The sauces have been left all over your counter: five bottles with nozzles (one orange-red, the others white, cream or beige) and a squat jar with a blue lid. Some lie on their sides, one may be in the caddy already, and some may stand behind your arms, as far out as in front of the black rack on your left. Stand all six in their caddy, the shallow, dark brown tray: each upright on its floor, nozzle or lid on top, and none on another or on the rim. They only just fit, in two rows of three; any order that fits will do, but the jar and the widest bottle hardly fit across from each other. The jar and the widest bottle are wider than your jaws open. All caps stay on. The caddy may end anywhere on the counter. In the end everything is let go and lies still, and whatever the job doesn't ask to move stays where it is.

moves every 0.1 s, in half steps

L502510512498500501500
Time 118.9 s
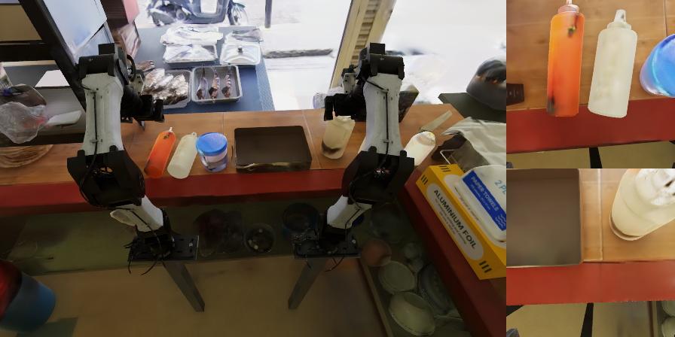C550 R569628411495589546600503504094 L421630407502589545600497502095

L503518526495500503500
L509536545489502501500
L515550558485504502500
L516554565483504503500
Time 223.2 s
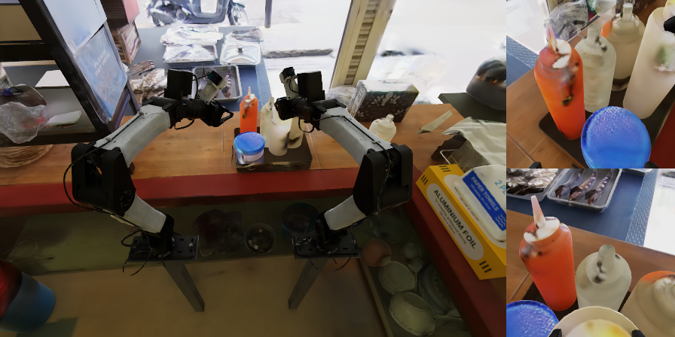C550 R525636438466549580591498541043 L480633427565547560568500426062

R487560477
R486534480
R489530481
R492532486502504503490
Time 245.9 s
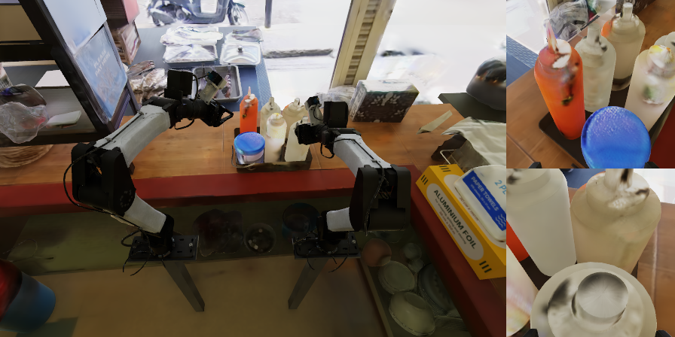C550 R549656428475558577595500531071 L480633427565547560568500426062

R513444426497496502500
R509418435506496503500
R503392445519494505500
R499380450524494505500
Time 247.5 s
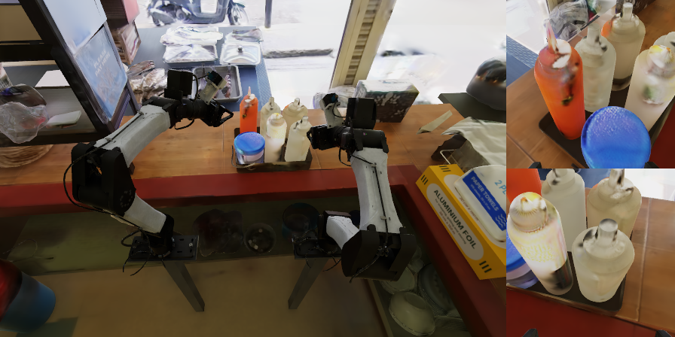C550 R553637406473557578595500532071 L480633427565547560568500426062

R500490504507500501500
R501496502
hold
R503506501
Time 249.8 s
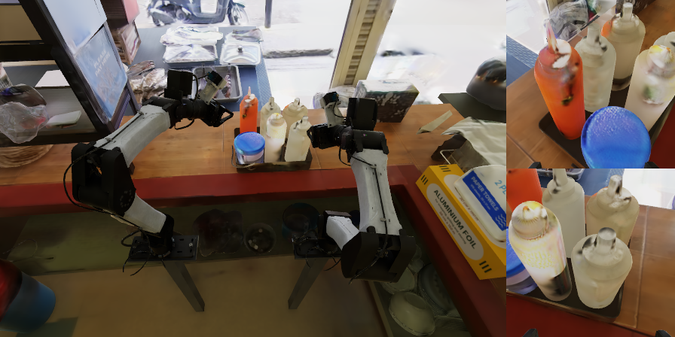C550 R553636407473554580595499532072 L480633427565547560568500426062

done
